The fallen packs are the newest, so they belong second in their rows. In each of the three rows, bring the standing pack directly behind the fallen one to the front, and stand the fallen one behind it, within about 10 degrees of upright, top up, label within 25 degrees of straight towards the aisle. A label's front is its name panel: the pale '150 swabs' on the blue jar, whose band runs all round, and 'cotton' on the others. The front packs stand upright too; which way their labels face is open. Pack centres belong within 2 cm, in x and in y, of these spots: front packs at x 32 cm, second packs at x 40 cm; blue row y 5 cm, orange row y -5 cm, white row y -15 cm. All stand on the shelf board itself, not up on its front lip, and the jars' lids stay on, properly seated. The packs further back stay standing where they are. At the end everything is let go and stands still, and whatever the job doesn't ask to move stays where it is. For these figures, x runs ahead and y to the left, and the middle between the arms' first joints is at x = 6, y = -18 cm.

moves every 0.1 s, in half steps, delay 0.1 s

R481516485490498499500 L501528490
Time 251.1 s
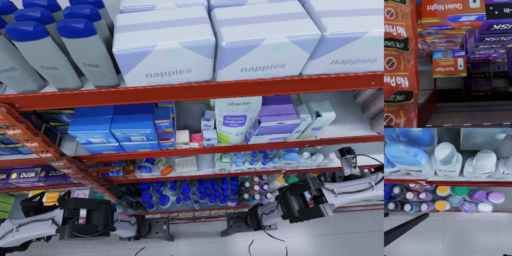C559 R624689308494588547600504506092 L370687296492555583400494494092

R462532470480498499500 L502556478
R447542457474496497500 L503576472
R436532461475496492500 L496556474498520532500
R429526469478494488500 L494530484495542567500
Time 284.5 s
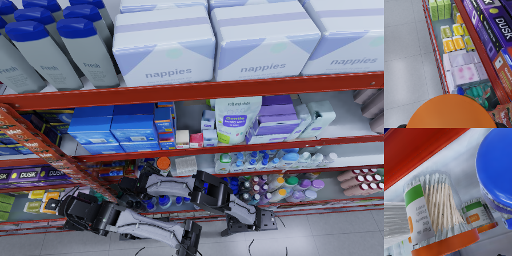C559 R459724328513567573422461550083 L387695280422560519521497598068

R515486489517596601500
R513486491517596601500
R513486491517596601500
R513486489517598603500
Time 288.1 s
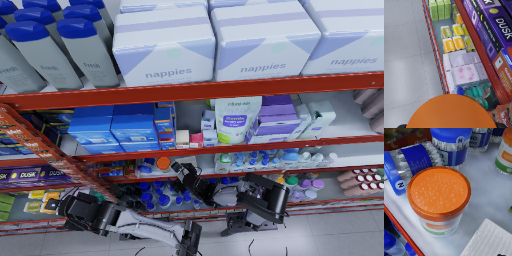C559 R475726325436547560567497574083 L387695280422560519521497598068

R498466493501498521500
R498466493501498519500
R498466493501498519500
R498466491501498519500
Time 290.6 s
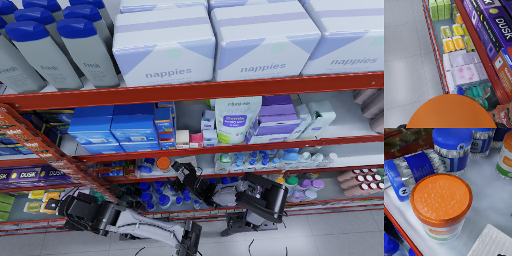C559 R472727326434546560568500574083 L387695280422560519521497598068

R445498531501502513500
R445496529501500513500
R451492529501500513500
R456490528499500512500
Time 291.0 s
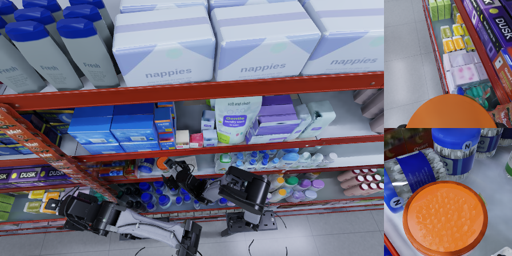C559 R465730330435546561568500573083 L387695280422560519521497598068

R460488527499498510500
R461486525499498510500
R462490525500498508500
R463494524500498508500
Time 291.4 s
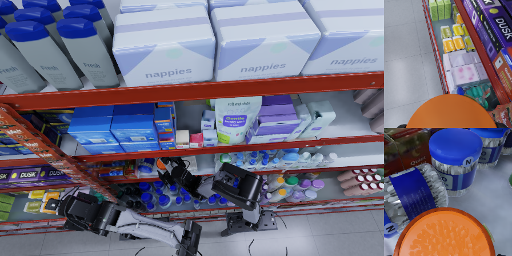C559 R460729335434544562569501572083 L387695280422560519521497598068

R473496516499498506500
R482498506
R490496499
R490498498
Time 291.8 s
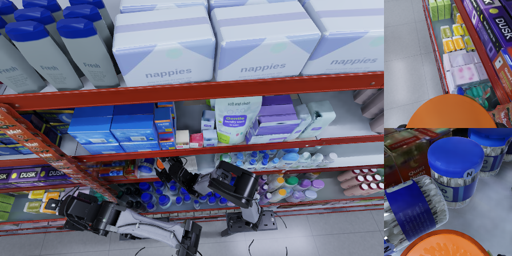C559 R458729337434543562569502572083 L387695280422560519521497598068

R490498498499498504495
R490500498499498504495
R490498499499498504491
R490498498499498504491
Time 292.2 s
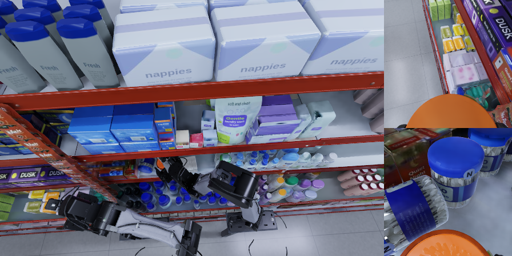C559 R458729337434543562569502572076 L387695280422560519521497598068

R490498498499498504491
R490498498499498504491
R492498498499498504491
R490498498499498504491
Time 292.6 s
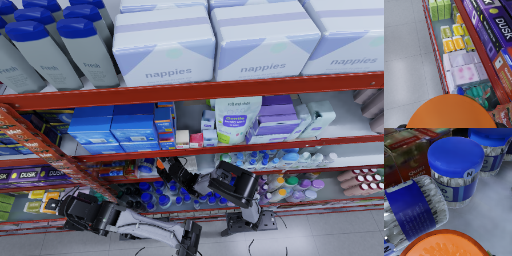C559 R458729337434543562569502572067 L387695280422560519521497598068

R492498500499498504495
R492498500499498504495
R500498506496510499495
R509498513493524496506
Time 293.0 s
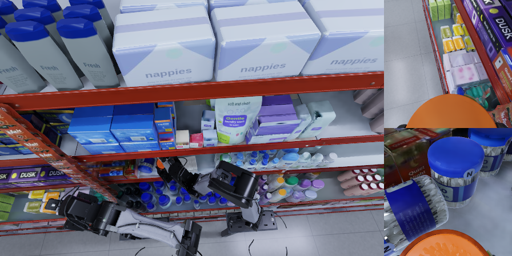C559 R458729337434543562569502572067 L387695280422560519521497598068

R510494517491538496500
R513490522491550494500
R513486516495554497500
R515484514496556499500
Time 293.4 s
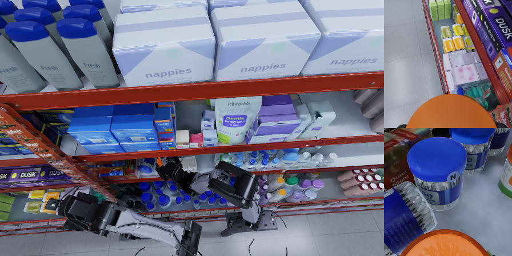C559 R457727340447546571581503559067 L387695280422560519521497598068

R525490515496560499500
R533498517497560497500
R541506519499560496500
R549510519501560494500
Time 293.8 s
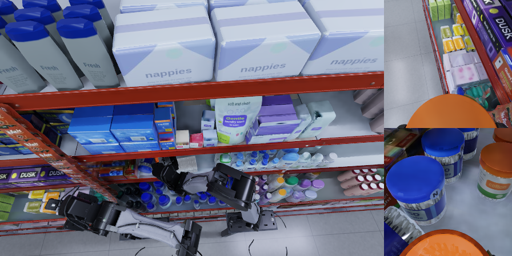C559 R457724343465547581593506537067 L387695280422560519521497598068

R552512524504560493500
R551510526506558491500
R545508532508554492500
R542508536511550490500
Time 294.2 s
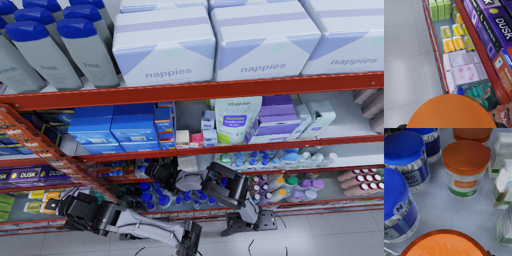C559 R460725348484546587599505516067 L387695280422560519521497598068

R534512538508540492500
R528512536508530492500
R528514534506522491500
R525514531506516491500
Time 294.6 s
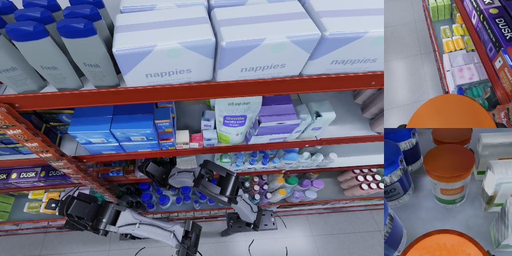C559 R461727354497545589600505501067 L387695280422560519521497598068

R522508520506512493500
R517502513506510493500
R515500508506508493514
R513500505506508493513
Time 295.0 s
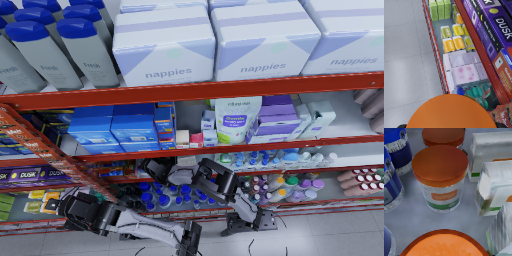C559 R462729355499545590600504499071 L387695280422560519521497598068

R513500505506508493508
R513500505505508495500
R513500505505508495500
R513500505505508495500
R519494488504510491500
R524488469503512488500
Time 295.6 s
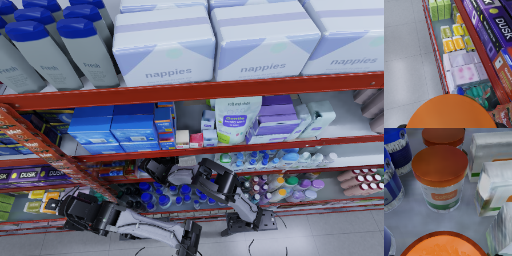C559 R462728356500544590600504498079 L387695280422560519521497598068

R523482450503510488500
R519476441502506490500
R514470444502504492500
R507452442505502497500
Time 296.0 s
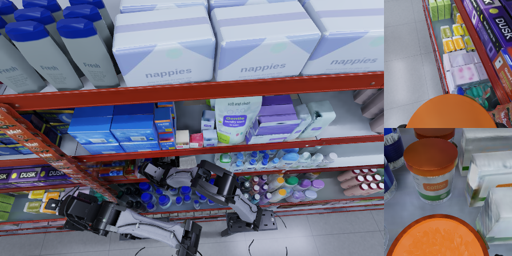C559 R463729351504544589600501495079 L387695280422560519521497598068

R499436438505502503500
R498438450507502504500
R502446468506502501500
R512460486506504500500
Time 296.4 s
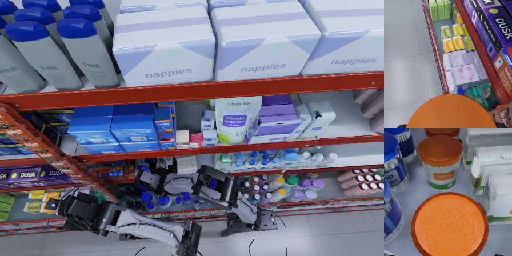C559 R461725343502544590600503497079 L387695280422560519521497598068

R517468492505504497500
R514466493507504498500
R514466495507504498500
R514466495507502498500
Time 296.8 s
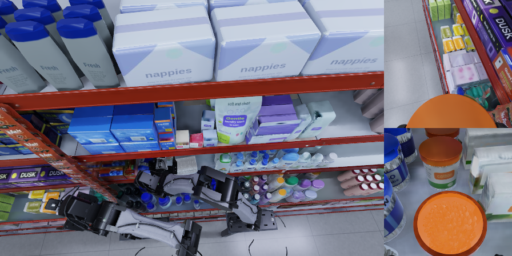C559 R461725343502544590600503496079 L387695280422560519521497598068

R514468495505502497500
R514468495505502497500
R514468493505502497500
R512468493505502497500
R512468493505502497500
R512468493505502497500
R512468495505502497500
R512468495505502497500
R512470495
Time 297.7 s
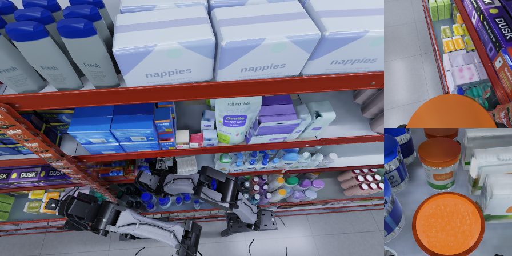C559 R462725343503544590600503496079 L387695280422560519521497598068

R510474494
R509478496
R509478496
R507478496
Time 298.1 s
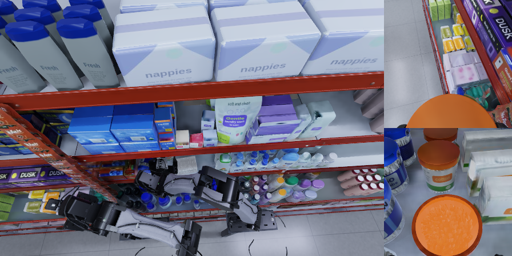C559 R462724343503544590600502496079 L387695280422560519521497598068

R507478496
R507478496
R509478496
R507478496
R507480496
R505486495
R505486495
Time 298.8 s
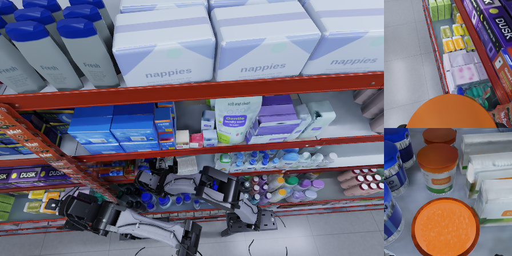C559 R462723343503543590600502495079 L387695280422560519521497598068

R505488495
R473488491496488499495
R443486488490476498495
R439486487490474499491
R429492480488468499491
R425500477486466498491
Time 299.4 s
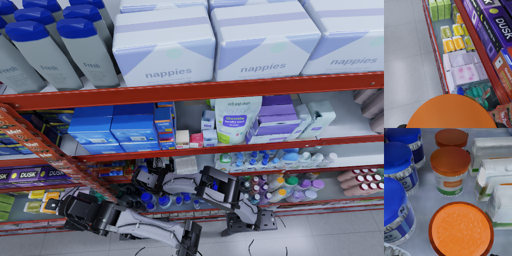C559 R458721342498546589600501502068 L387695280422560519521497598068

R416500474487462503491
R409498475486462505491
R408508474487458503491
R401512475487456501491
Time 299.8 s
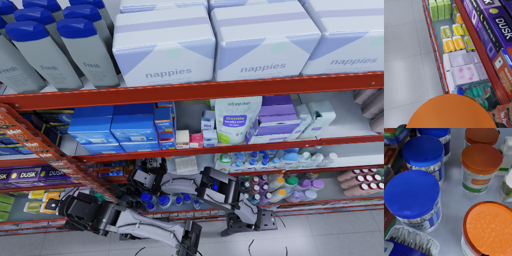C559 R449718340485550585599503515055 L387695280422560519521497598068

R402524481490458499491
R403534483492460498491
R423546486494470499491
R441550489496478501491
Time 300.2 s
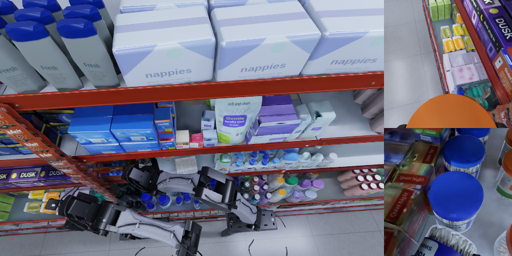C559 R439718340475553581596504528043 L387695280422560519521497598068

R455552489497484503491
R463554491499486504491
R485544488499488504491
R506538483498488501491
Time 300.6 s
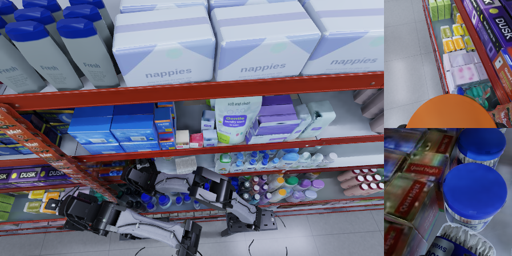C559 R436723340471553580595504531029 L387695280422560519521497598068

R526536478498490500491
R533520477498490501491
R541522477496490499491
R543524478495490497492
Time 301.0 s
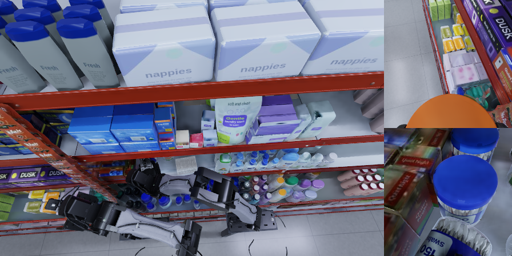C559 R440724338470551581595506532016 L387695280422560519521497598068

R547528477493490494494
R550530476494490492500
R538516479492490490500
R525498482492490490500
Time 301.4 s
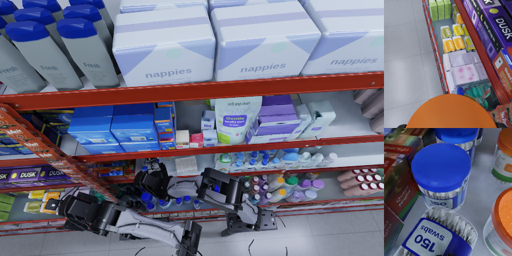C559 R449726336471553580595503532006 L387695280422560519521497598068

R516478486493492494500
R518466486493496496500
R511482480485508502500
R504502476477520509500
